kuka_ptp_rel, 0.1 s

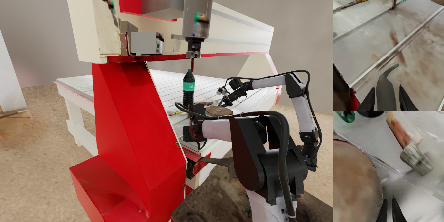R joints -8 116 97 -29 -26 -31, 543 -430 214, 66 35 -66, 52 -85 7, 6. L joints -36 112 86 -11 9 6, 439 75 218, 56 -59 -58, -72 -69 0, 33. Camera 74 638 605, 64 -68 -37, -73 -69 0

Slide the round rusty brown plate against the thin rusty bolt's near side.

R: PTP_REL {A1 0.50, A2 -0.35, A3 -0.47, A4 0.17, A5 0.28, A6 0.41}
R: GRIP(6.5)
L: PTP_REL {A1 0.00, A2 0.01, A3 -0.05, A4 0.07, A5 0.00, A6 0.00}
L: GRIP(28.2)
